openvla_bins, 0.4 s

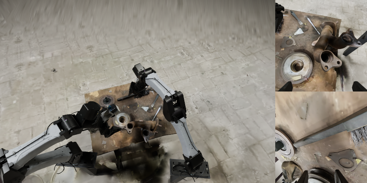R -36 27 1076, -45 53 72, 88 41 25, 40. L -111 157 836, 70 13 70, 44 70 -57, 86. Camera 977, 2 -57 -82

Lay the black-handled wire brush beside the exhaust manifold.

127 123 135 119 169 167 104 119 129 122 128 127 128 231
